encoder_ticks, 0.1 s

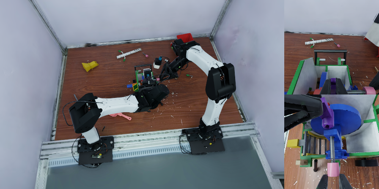R joints 16 106 88 -71 -44 -68, 298 -95 156, -19 67 -72, 97 1 -24, 14. L joints -70 97 62 -7 -66 -40, 280 -8 198, 96 3 -27, 4 -100 2, 6. Camera -199 45 936, 46 -2 -89, -9 -100 -2
2232,3249,3048,1240,1545,1269,14,1255,3146,2756,1972,1296,1598,6

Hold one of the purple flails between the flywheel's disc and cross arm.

2232,3249,3048,1240,1545,1269,0,1258,3163,2755,1975,1299,1597,0
